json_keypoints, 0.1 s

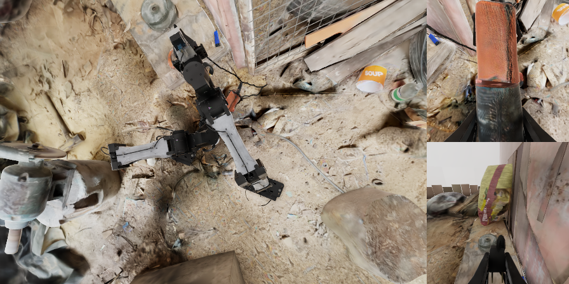R 392 197 472, 68 73 -1, 73 -68 0, 21. L 226 32 201, 74 -24 -62, -31 -95 -1, 52. Camera 158 -122 1091, -5 17 -98, 34 -92 -18
{"right": {"points": [310.0, 109.0, 474.0, 377.0, 210.7, 472.4, 407.0, 182.6, 472.5]}, "left": {"points": [136.5, 60.9, 276.0, 214.7, -1.9, 200.9, 236.9, 66.7, 201.3]}}

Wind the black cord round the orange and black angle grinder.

{"right": {"points": [277.5, 98.5, 462.4, 347.6, 196.1, 454.8, 362.9, 183.1, 454.9]}, "left": {"points": [208.3, 96.1, 309.8, 312.5, 69.7, 254.4, 315.8, 100.0, 254.4]}}
